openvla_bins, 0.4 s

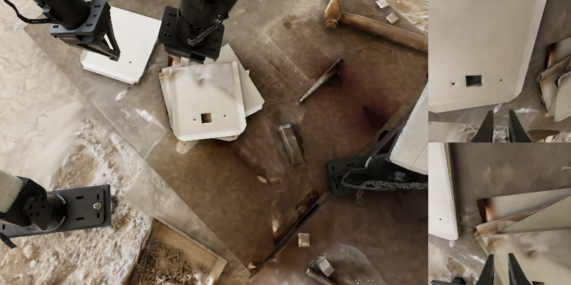R -57 -166 494, -25 17 95, 95 22 21, 16. L -207 -184 502, 29 32 90, 93 12 -34, 17. Camera 516, -1 -21 -98

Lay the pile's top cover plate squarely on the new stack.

157 145 124 127 124 111 42 159 155 121 127 123 111 43
